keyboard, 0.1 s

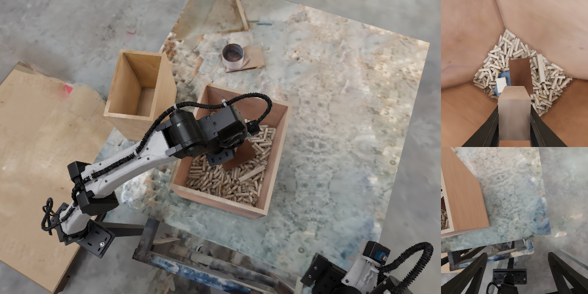R 244 626 -79, 24 88 41, 86 0 -50, 94. L 14 730 221, 33 92 19, 35 7 -94, 36. Camera 942, 0 96 29, 100 0 0

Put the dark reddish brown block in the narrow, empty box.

L> f1 x36
